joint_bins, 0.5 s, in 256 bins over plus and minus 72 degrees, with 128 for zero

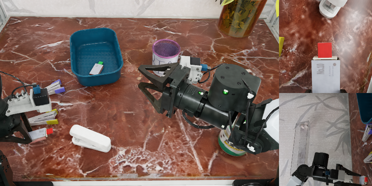R joints 58 74 14 58 2 90, 196 0 198, 56 83 -2, -1 -2 -100, 50. L joints 17 69 35 -66 21 90, 136 284 61, -5 -39 -92, -94 -29 18, 30. Camera -164 24 571, 65 -2 -76, -1 -100 2

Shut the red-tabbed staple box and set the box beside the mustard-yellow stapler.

128 128 128 128 128 128 135 129 140 121 142 128 137 76
